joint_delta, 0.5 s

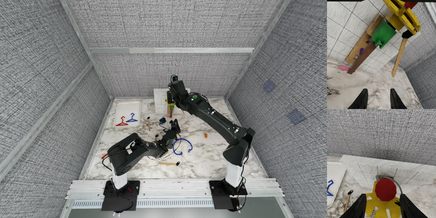R joints 42 114 119 -40 29 17, 460 4 324, 86 12 -49, 15 -99 2, 50. L joints -53 109 44 57 -38 -46, 366 -7 157, 96 -25 -9, -13 -74 66, 34. Camera -57 67 796, 64 0 -77, 0 -100 0

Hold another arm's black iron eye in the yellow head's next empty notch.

R503490500483503505501 L539232330001615623501
